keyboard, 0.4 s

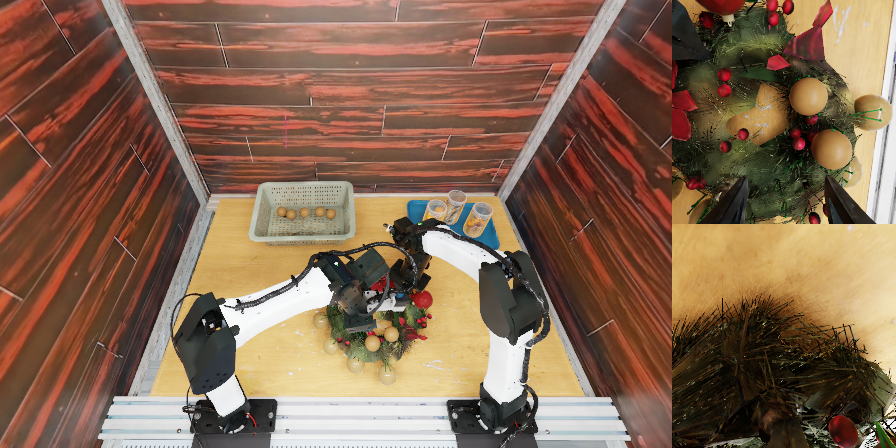R 180 825 421, -16 97 -18, 79 2 -61, 0. L 69 747 317, 33 94 4, 7 2 -100, 56. Camera 892, -1 77 64, 100 1 0

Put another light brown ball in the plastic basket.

L> d14 f23 s32 k1 e6 j2
